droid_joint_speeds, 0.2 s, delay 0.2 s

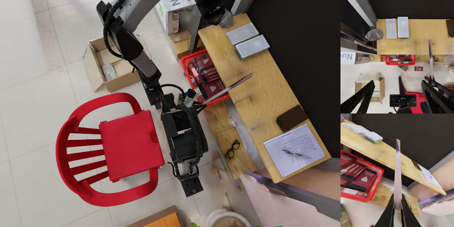R joints 84 113 36 7 79 38, 195 21 496, 98 -4 -19, 6 -86 52, 12. L joints 13 78 98 -83 6 11, 279 277 766, 47 -1 -88, 0 -100 1, 93. Camera -26 -98 1232, 8 19 -98, 93 -37 0

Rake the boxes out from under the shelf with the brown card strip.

[-0.40, 0.03, 0.05, 0.51, -0.37, -0.21, 1.00, 0.00, 0.00, 0.00, 0.00, 0.00, 0.00, 0.00]
